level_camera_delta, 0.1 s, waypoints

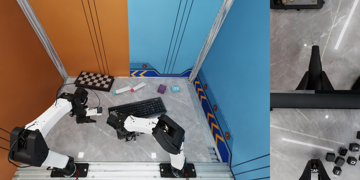R -57 852 324, 0 98 18, 97 -4 25, 14. L -292 759 380, 11 99 4, 24 1 -97, 23. Camera 885, 0 77 64, 100 0 0

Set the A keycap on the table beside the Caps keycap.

R496497496502501504497 L500500500499500500477
